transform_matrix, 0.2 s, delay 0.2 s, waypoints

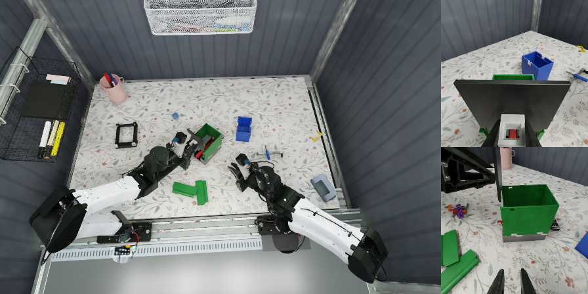R 196 -114 134, 67 65 -35, 69 -72 0, 17. L 282 32 165, 71 -64 -29, -67 -74 0, 22. Camera -146 -48 965, 46 -3 -89, -5 -100 0
right matrix: 0.252 0.694 0.675 0.196 0.244 -0.720 0.650 -0.114 0.937 0.001 -0.350 0.134; gripper: 0.017
left matrix: 0.211 -0.667 0.714 0.282 -0.192 -0.745 -0.639 0.032 0.958 -0.002 -0.285 0.165; gripper: 0.022

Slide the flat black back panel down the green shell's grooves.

right matrix: 0.259 0.693 0.673 0.196 0.251 -0.721 0.646 -0.114 0.933 0.001 -0.360 0.134
left matrix: 0.194 -0.656 0.729 0.286 -0.177 -0.755 -0.632 0.030 0.965 -0.006 -0.262 0.154; gripper: 0.016
